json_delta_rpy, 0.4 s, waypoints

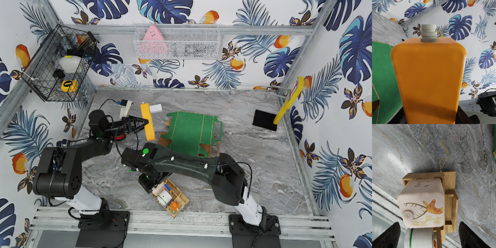R 133 89 114, 1 2 -100, 70 -71 -1, 73. L 345 145 224, 26 -97 -1, -43 -13 89, 49. Camera -116 -43 903, 56 3 -83, 3 -100 -1

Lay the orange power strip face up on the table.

{"right": {"position": {"x": 18.5, "y": -46.9, "z": 58.5}, "rotation": {"roll": 27.8, "pitch": -0.6, "yaw": -23.7}, "grip": 0.80}, "left": {"position": {"x": 0.0, "y": 0.0, "z": -0.1}, "grip": 0.41}}
